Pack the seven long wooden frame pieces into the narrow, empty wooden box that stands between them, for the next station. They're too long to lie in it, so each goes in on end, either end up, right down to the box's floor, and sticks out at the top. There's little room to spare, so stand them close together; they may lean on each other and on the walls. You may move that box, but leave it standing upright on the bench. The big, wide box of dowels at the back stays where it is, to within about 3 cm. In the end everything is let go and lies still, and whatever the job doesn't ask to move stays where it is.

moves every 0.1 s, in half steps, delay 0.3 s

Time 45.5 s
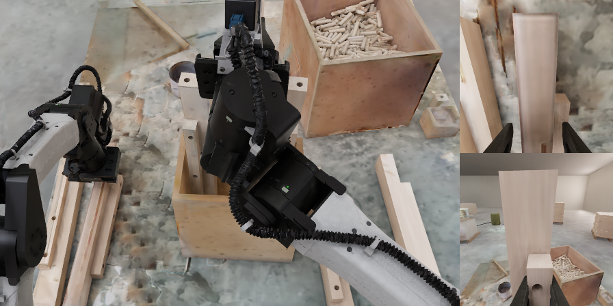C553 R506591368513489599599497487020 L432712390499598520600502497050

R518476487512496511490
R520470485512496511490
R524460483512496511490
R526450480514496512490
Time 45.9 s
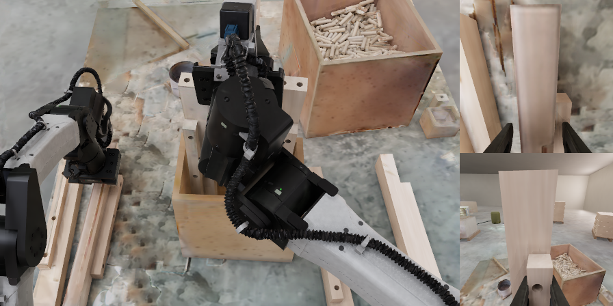C553 R505595369512490599599496487020 L432713390499598520600502497050

R527446478514496512490
R528446480512496513490
R528446480512496511490
R527446478512496511490
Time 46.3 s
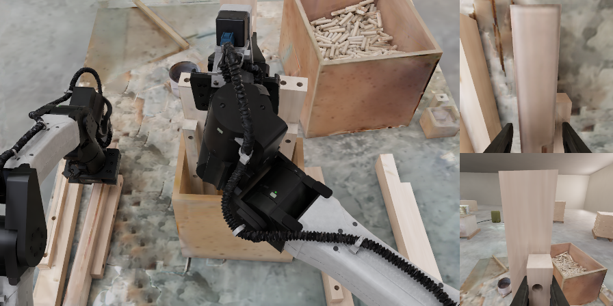C553 R504597370512490599599496488020 L432713390499598519600502497050

R526450480511498509490
R518464485509498507490
R505486495
R493506505
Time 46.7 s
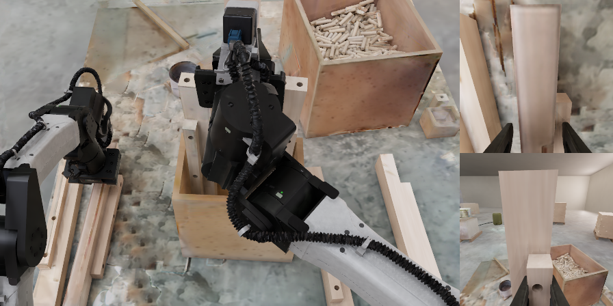C553 R506593368511487599599499489020 L432713390499598519600502497050

R487518510495500495490
R487518510495500495490
R487518510495500495490
R487518508495500495490
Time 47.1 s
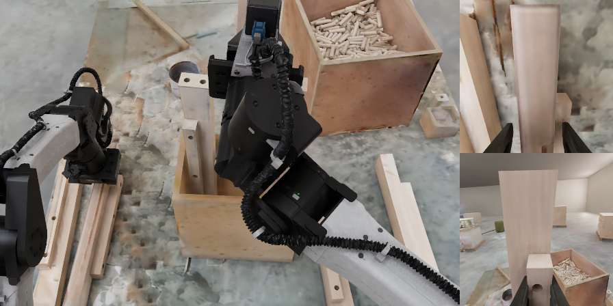C553 R509588366511483598599505489020 L432713390499598519600502497050

R489518508495500495490
R489518508495500495490
R489516508495500495490
R489516508495500495490
R493510505
hold
R501494496
R503490495
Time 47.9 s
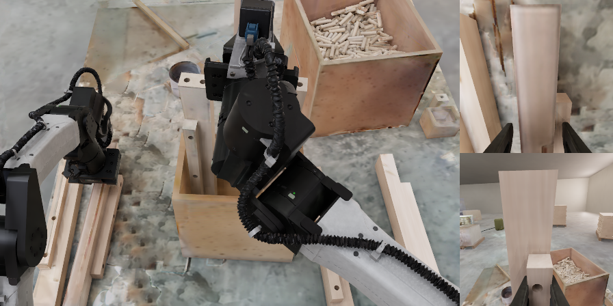C553 R508590367511485598599502489020 L432713390499598519600502497050

R503490495
R506490497
R503490495
R504490497
R503490495
R506490497
R504490497
R504502497 L500500500500500498460
R504514497 L500500500500500498460
R502536498 L500486500500500498469
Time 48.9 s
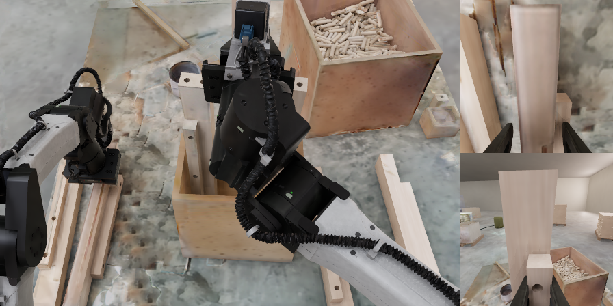C553 R507591367511486598599501489020 L432713390499598519600502497050

R502558500 L502472500500500498474
R506568497 L502442500504500497474
R513556494505500505490 L503414495506500499474
R518530487510500511490 L504404487506502497490
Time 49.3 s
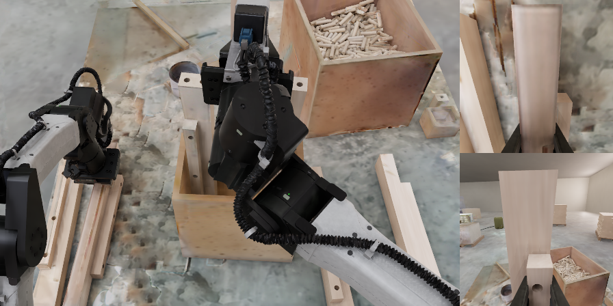C553 R506596369511487599599499489020 L432713391499598520600502497028

R524514483512500514490 L507388477512502498490
R526510480512500514490 L510372468520502497490
R526516480512500513490 L513352464528502496490
R524508483510500511490 L510374466524500497490
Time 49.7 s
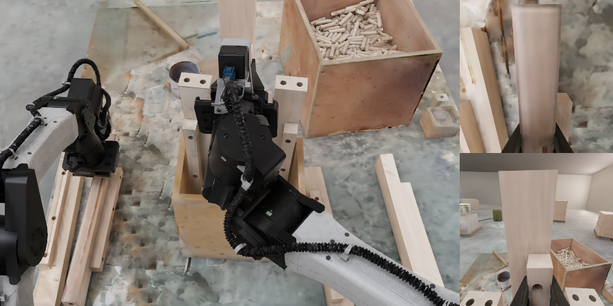C553 R504610370510489599599496489020 L432708392499598521600502497028

R522514487510500511490 L515388460524502497490
R523520489510500511490 L520402455526502496490
R523532491509500509490 L523398448530502496490
R523520491507500507490 L520406467530500496490
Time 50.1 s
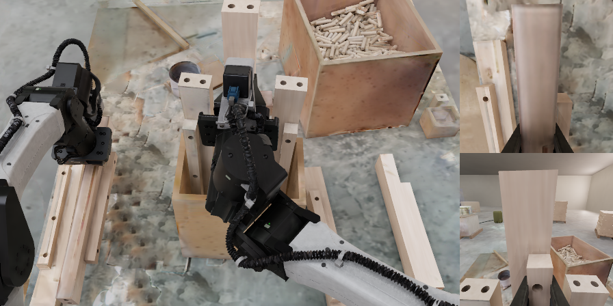C553 R505615370510488599599497489020 L432692390499595532600501497028

R525520494507502509490 L519390479540500495490
R526524496507502509490 L518388483544500494490
R526540500507502507490 L521382475548500493490
R522534501505500505490 L518398483540500495490
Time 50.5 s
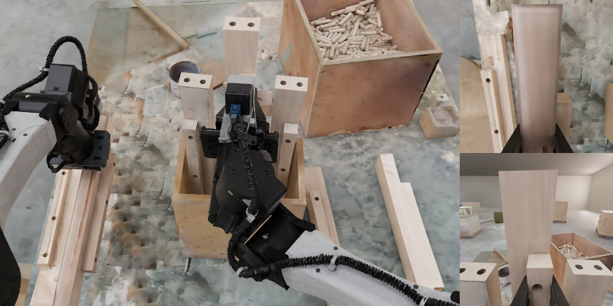C553 R506621369510487599599498490020 L435682383501592539600501496028

R520538501505500505490 L518390487544500494490
R517544504505500505490 L516390488546498494490
R515560506503500506490 L517382479550498493490
R513552506 L514394486546498494490
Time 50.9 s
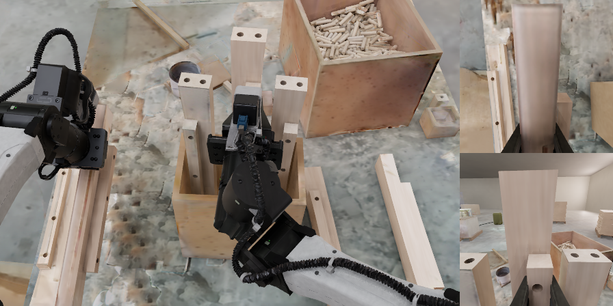C553 R508626370511486598599500489020 L438671379504586550600499494028

R509560507 L513384488550498493490
R505570505 L513382490552496495490
R505580505 L516374484554498495490
R505570505 L513388490548498493490
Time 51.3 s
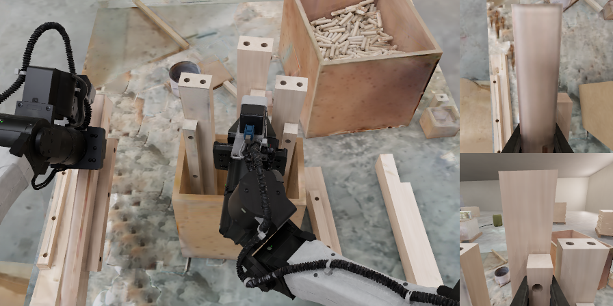C553 R510630370511485598599501489020 L440661375506579561600498493028

R505560505 L511380488552496493490
R508550503 L508376487554496493490
R508552501 L514366482557496492490
R508550501 L511378488553496491490
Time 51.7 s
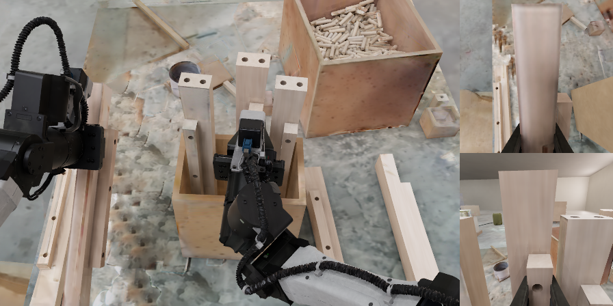C553 R509639370511486598599500489020 L443652371507571570600499492028

R506550503 L508372487555496490490
R506546503 L508368487557494490490
R508544501 L511358480561496490490
R508544503 L506370485555496488490
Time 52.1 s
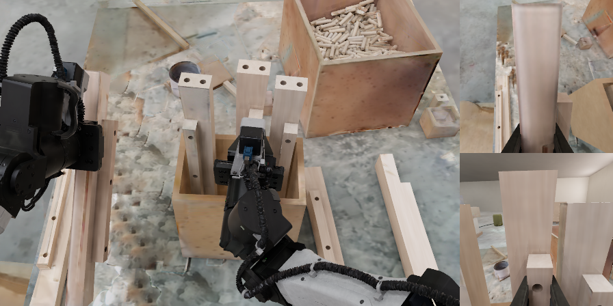C553 R509642370511485598599501489020 L445642367508562578600499490028

R506542503 L504362483559494486490
R506536503 L504356481561494486490
R508534503 L511342474565496485490
R508534501 L503356477558496484490
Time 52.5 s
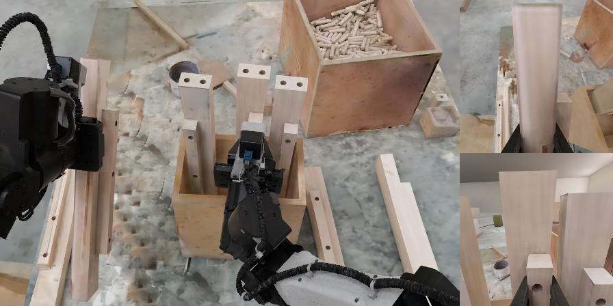C553 R509643370511484598599502489020 L447633364509552585599500489028

R502534500498500500531 L499348476562494483490
R495530497498500500531 L498338472564494483490
R493520495498500498525 L499350476560494484490
R487530496493500493500 L498336468564496483490
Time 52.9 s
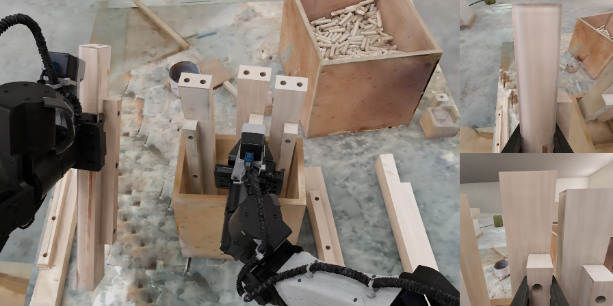C553 R510645370511484598599503489025 L450625362511541590599501488028

R488538498488500489500 L488352473558494482490
R488542502486502488500 L485364476552494483490
R486544502486502486500 L488348469558494480490
R486544502486502486500 L488356469554494481490
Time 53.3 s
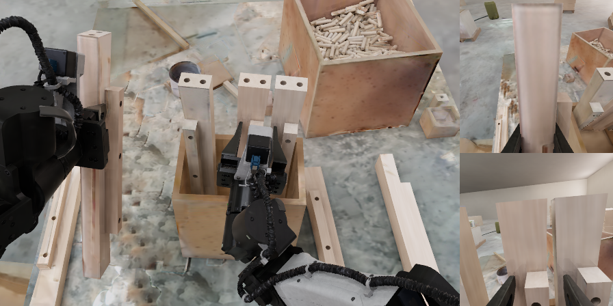C553 R510642369512479597599508490050 L453619360512533594599502487028

R486544502486502486500 L492332459562496479490
R486546502486502486500 L483340462560496478490
R488542502486502486500 L477346465556494478490
R494536503488502487500 L471358468551494477490
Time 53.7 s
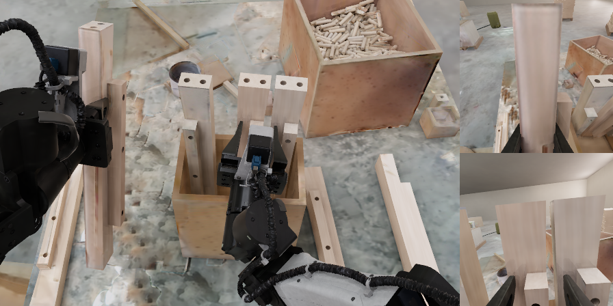C553 R510642369512479597599509490050 L455615359512527596599504486028

R500528502489504491500 L480342458557496476490
R504522501491504493500 L482348460555496476490
R504516501493502495500 L480352460553496477490
R502510500 L471360464549494475490
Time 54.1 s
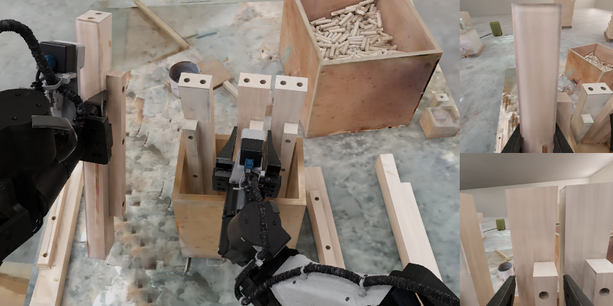C553 R508645369511482598599505490050 L456611358512521597599505487028

R502504500 L469368464545494476490
R501496490 L475344453555496474490
R501492490 L477346453555498474490
R501492490 L476356457551498475490
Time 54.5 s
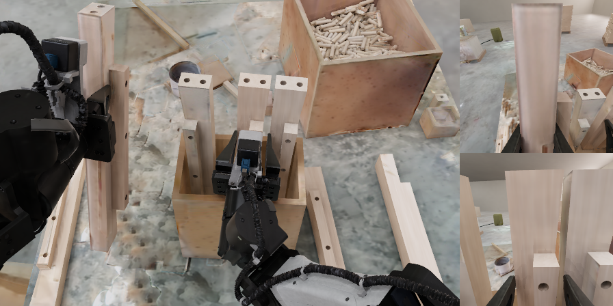C553 R508647370511485598599501489050 L457608358513517598599506486028

R502482484 L480354458551496475490
R503480479 L486360459549498477490
R500468454505500503500 L492362459552500479490
R498454430505500505500 L487366461549498477490
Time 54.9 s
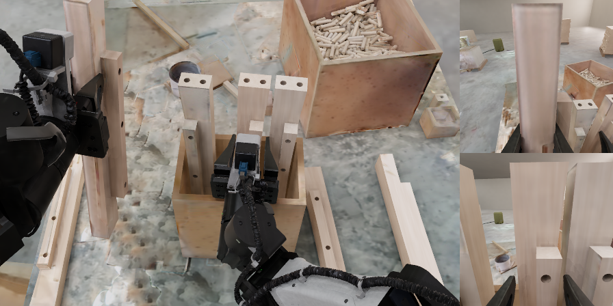C553 R508649369510486599599500490050 L457599354513506599599505487028

R518442425501500508500 L481382466543496478490
R541434430497502510500 L478396469537496477490
R575444457486504512500 L476406471533496477490
R592468477475502509500 L476414473530498480490
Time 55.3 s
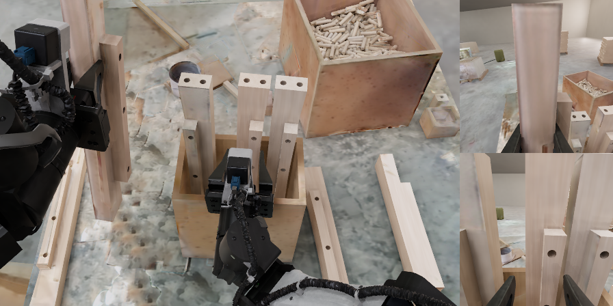C553 R504651361508489599600497492050 L459591352515496599599506485028

R597490489467500509500 L478418473530500480490
R598510497460500505500 L480418472530500480490
R588522496458494504505 L480424474528500480490
R582526493456490504505 L483432476524500481490
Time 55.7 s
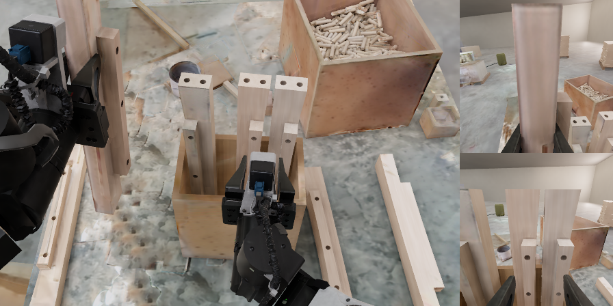C553 R517642355511498599599500489050 L458589352513494599599506487028

R582518491456488506500 L487446482520500483490
R581504489459488510500 L493464491514500488490
R579492487459490514500 L500482498507502493490
R579486485461490513500 L505498505
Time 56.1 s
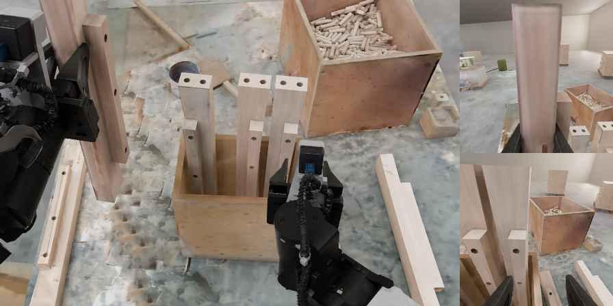C553 R532648355512520597599495489055 L456582349512484598599501488028

R576486483461488513500 L507506507
R576488481463488513500 L505508507
R572490482463488513506 L505508507
R569492485463486513506 L505508507
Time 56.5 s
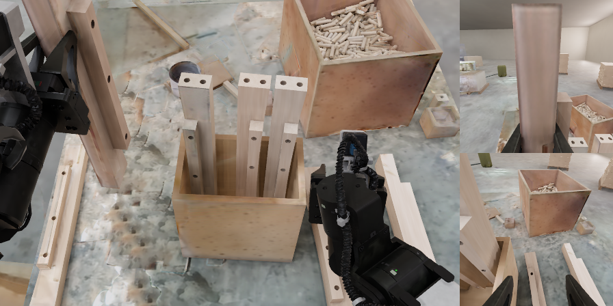C553 R545650356511539592599495490055 L455579348512480597599498488028

R564496493463484513505 L507508505
R559506502461482511500 L509508505
R548524514459482508500 L507508505
R543534520457480508500 L505506505
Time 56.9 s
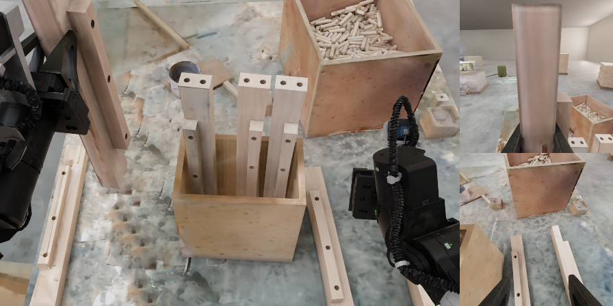C553 R563652355510560579599498490061 L455579348512480597599498488028

R536536527461480507500 L504506501
R533532532465482507500 L504504499
R529532536467482507500
R527532539469484506500
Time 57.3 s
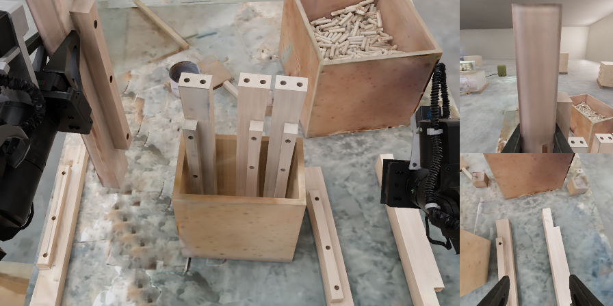C553 R574661359506578562600499492062 L456579349512480597599498487028

R532534542469486506506
R534536540469488506506
R534538540469488506500
R533540536469490506500
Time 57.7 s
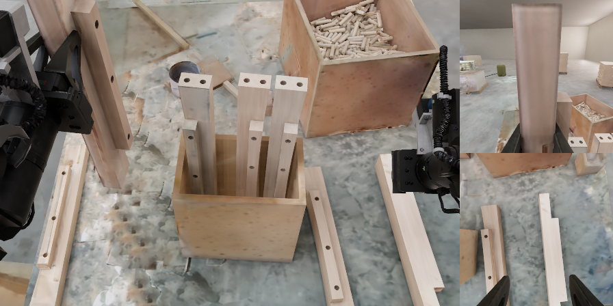C553 R579669365503589546600499496063 L456579349512480597599498487028

R530546530471490506500
R528552526473492506500
R521556521477492507500
R517554520483494506500
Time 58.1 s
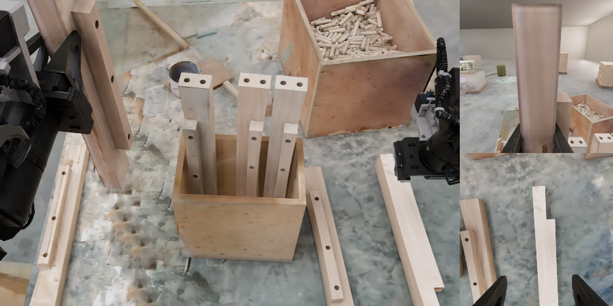C553 R586680375500596528600500499068 L456579349512480597599498487028

R512536513491494505500
R508526513497496505500
R506518515
R507520519
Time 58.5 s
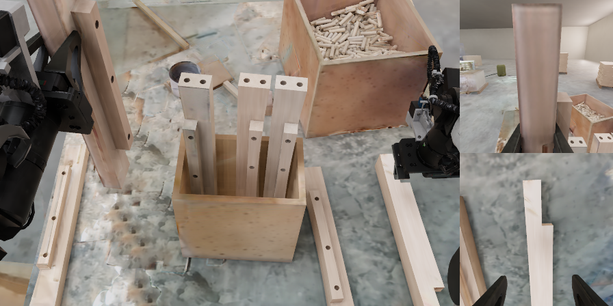C553 R589691379499599516600501501068 L456579349512480597599498487028

R507524519
R509526519503498506500
R508520515
R506520515
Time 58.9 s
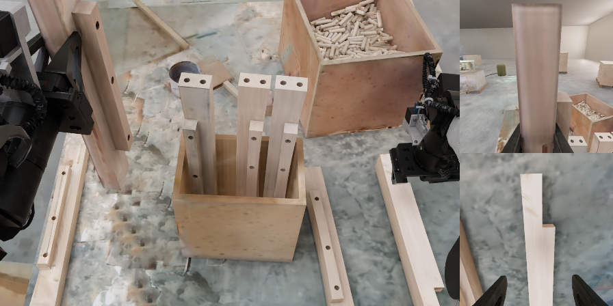C553 R589694379499599514600501502068 L456580349512481597599498487028

R506516515505498505500
R504518516505498505500
R504522516
R504522514
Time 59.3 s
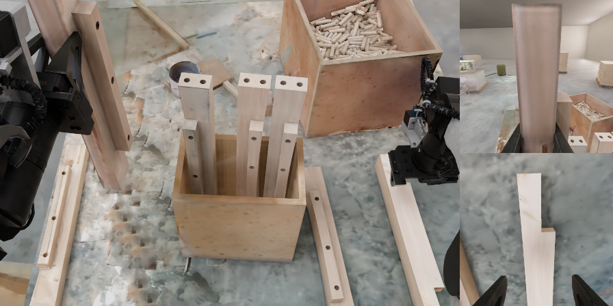C553 R589697380499599514600501502068 L456580349512481597599498487028

R504516512
R503510510
R503506510
R503506510
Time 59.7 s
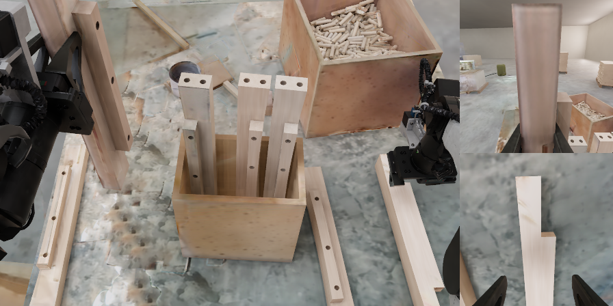C553 R589699381499599514600501502068 L456580349512481597599498487028

R503506510
R503506508
R503504506
hold
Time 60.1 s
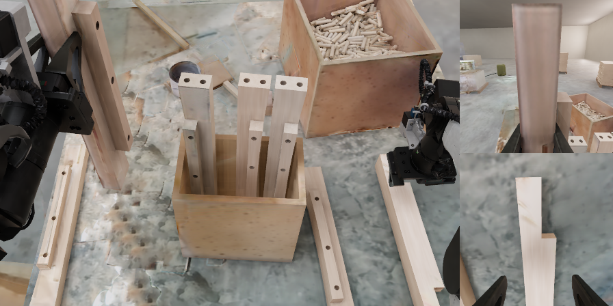C553 R590700381498599514600502502068 L456580349512481597599498487028

hold
hold
hold
hold
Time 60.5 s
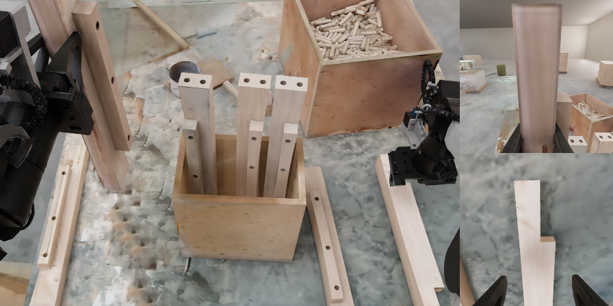C553 R590700382496599515600503503068 L456580349512481597599498487028

L508500503
L517500504
L540500511
L561500518
L576498528
L577490532504494499490
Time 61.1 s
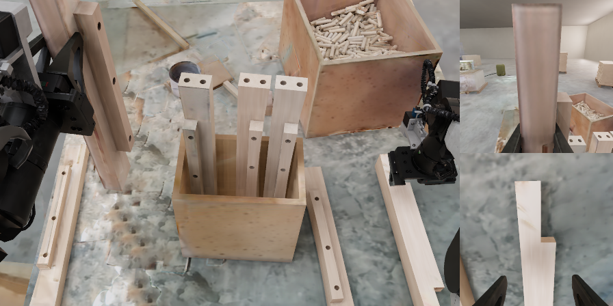C553 R590700382496599515600504503068 L457580348513481597599498486028

L570476525507492495490
L561464520509490491490
R500506500 L561458516511490488490
R500514500 L561462518511490490490
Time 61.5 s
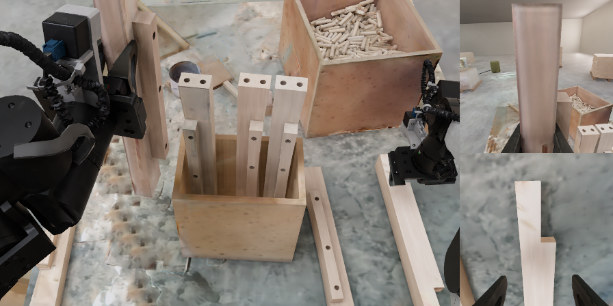C553 R590700382496599515600504503068 L472585352518486597598501482028

R500536500 L565470519509492493490
R498558500 L570476523507492493490
R498564502 L564478528505494493490
R499560508 L559478532505494493490
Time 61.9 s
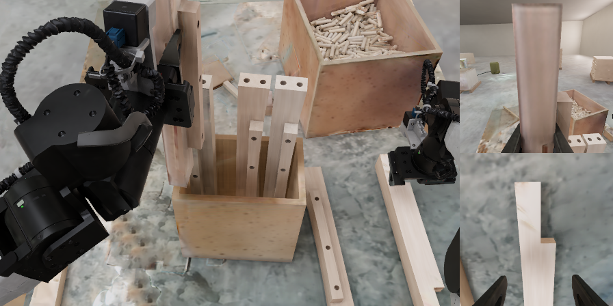C553 R590702382496599515600504503068 L485583355516484597599500483028

R499544510 L535486538505494495490
R499530510 L522494539505494495490
R499514510 L508508529506496497490
R499506508 L505514522505496495490
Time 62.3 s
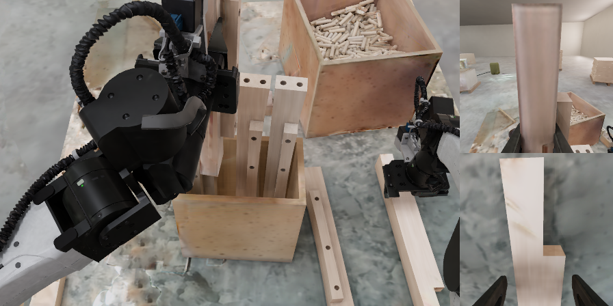C553 R590711381496599513600504503068 L495582359516483597599499484028

R499504504 L502518518505498495490
R498504500 L506528515
R498504498 L502522512
R498504498 L499508508
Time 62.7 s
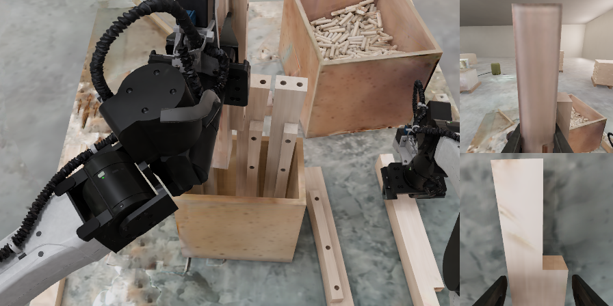C553 R590713382496599515600504503068 L496584362514482597599498485028

L496502503506500497490
L494502501505500495490
L494506501
L490500499
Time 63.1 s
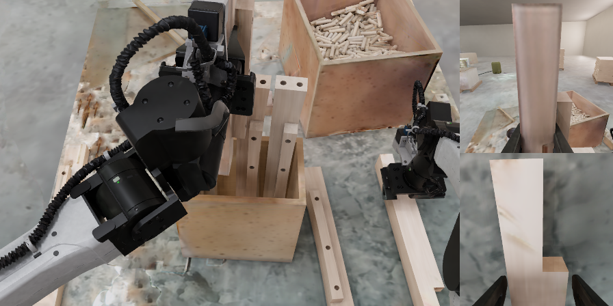C553 R590714382496599515600504503068 L498589363514483598599499486028

L488488498505500495490
L485480496507500495490
L485478496507500495490
L485480496505500495490
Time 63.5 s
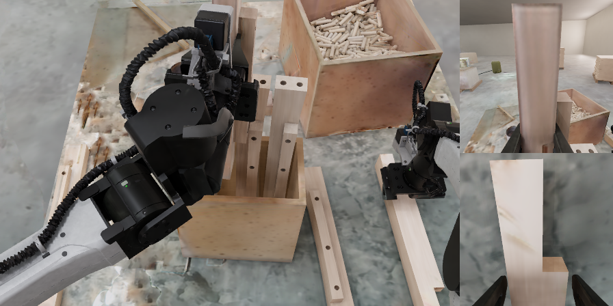C553 R590714382496599515600504503068 L499593364514484598599500486028

L485482496505500495490
L487484496505500495490
L492488497
L498494500
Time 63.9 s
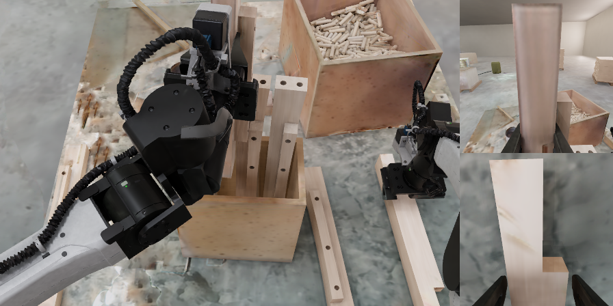C553 R590714382496599515600504503068 L498592364514483598599499486028

L502502502
L504506501
L504506501
L504504501
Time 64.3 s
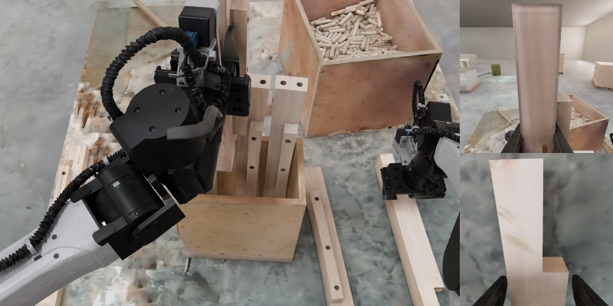C553 R590714382496599515600504503068 L496590363513480597599496486028

L504504501
L504504501
L504504501
L504504501
L504504501
R500500500500500500460 L502514500498500502490
R500500500500500500460 L500524500496498503490
R500486500500500500460 L500544500
R500474500500500500460 L498552498
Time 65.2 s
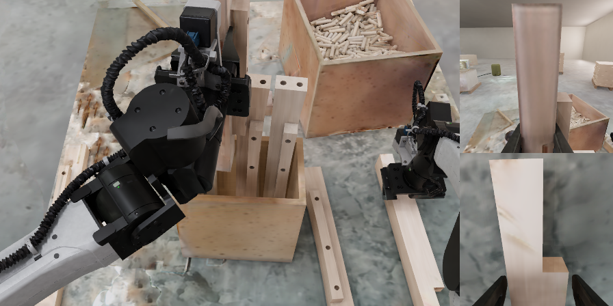C553 R590714382496599515600504503058 L497590364514480597599497486028

R498444498502500500460 L493554495
R496414499506500499460 L489544491503498494490
R496396499508500499490 L485526490507498489490
R491376493516502500490 L484516488508498487490
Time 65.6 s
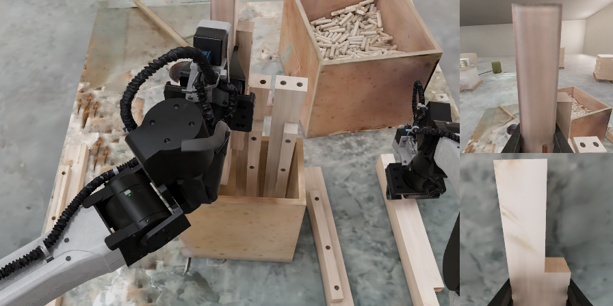C553 R590714382496599515600504503048 L499602365515485598599502486028

R484358486522502499490 L484514488508498487490
R477340479530502500490 L484518488508498487490
R479356481526502500490 L486506490507498489490
R482386486522502499490 L486492490507498489490
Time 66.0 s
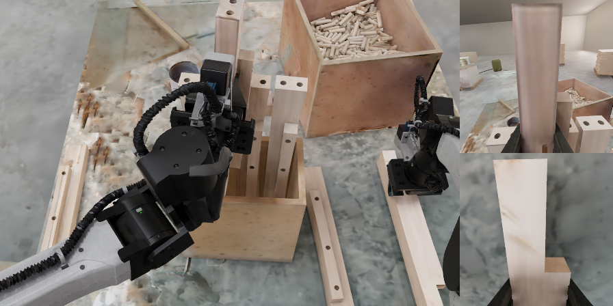C553 R590709382496599516600504503048 L499611365515486598599503486028

R478394485524502501490 L489496491507498489490
R470388476530502500490 L489514493507498489490
R464362473540502501490 L489534495505498493490
R470360490544502500490 L491524495503498494490
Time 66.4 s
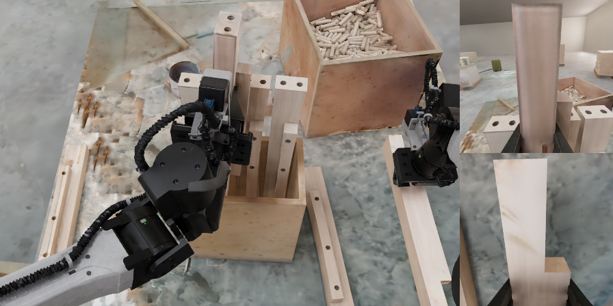C553 R588697380497597524600503502048 L498615365514484598599501486028

R474350502550502499490 L492520497505498493490
R474358500550504499490 L492520501505498491490
R468360490551504501490 L494536503505498493490
R473374494544504500490 L497532505
